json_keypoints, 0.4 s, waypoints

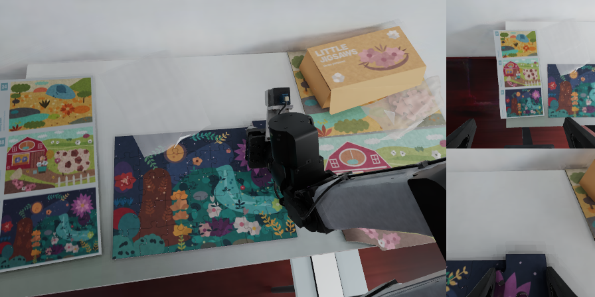R 365 -159 30, 81 0 -58, 0 -100 -1, 56. L 275 272 316, 47 -2 -88, 0 -100 2, 95. Camera 78 12 582, 41 -13 -90, -13 -99 8
{"right": {"points": [267.1, -159.1, 100.1, 365.0, -120.8, 30.9, 364.7, -196.5, 29.9]}, "left": {"points": [218.3, 273.9, 421.8, 275.0, 214.4, 317.2, 275.2, 329.0, 315.0]}}

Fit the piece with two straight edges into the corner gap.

{"right": {"points": [263.2, -159.4, 94.0, 360.3, -123.1, 23.6, 360.3, -195.2, 23.4]}, "left": {"points": [218.3, 273.9, 421.9, 275.0, 214.4, 317.3, 275.1, 329.0, 315.1]}}
